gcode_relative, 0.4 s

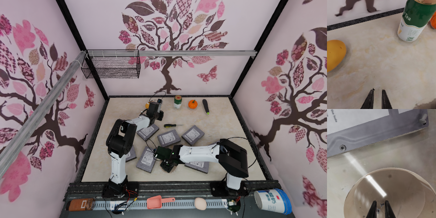R 135 43 25, 13 18 -97, 80 -61 0, 12. L 501 88 87, 73 -30 -62, -39 -92 -1, 12. Camera -128 65 880, 64 -1 -77, -1 -100 0

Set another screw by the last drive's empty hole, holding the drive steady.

T1 G91 G1 X0.1 Y-0.1 Z-0.1 A0.1 B-0.2 C0.0 S12.3
T2 G91 G1 X0.0 Y0.0 Z0.0 A0.0 B0.0 C0.0 S11.7
